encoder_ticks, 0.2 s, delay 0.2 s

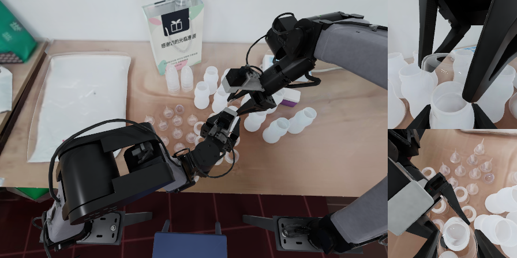R joints 17 110 87 -66 -42 -89, 312 -92 138, -19 65 -74, 96 27 -1, 44. L joints -63 130 48 77 -34 -3, 307 -90 77, 86 -50 -8, -50 -86 -2, 49. Camera 53 5 573, 40 2 -92, 3 -100 -1
2241,3300,3039,1292,1569,1036,44,1326,3527,2591,2926,1665,2013,49

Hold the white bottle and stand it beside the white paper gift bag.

2297,3286,3044,1314,1696,1110,0,1326,3532,2591,2934,1667,2015,7
